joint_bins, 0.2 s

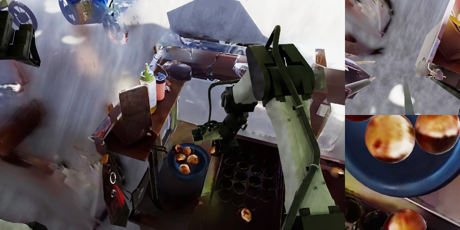R joints 2 151 90 -26 -16 -95, 429 -164 -178, 3 29 -96, 99 13 7, 31. L joints 12 76 98 -85 6 12, 269 269 304, 47 0 -88, -2 -100 -1, 92. Camera -130 -11 542, 72 -1 -70, -4 -100 -3

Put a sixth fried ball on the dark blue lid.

127 128 127 129 127 128 84 128 128 128 128 128 128 255
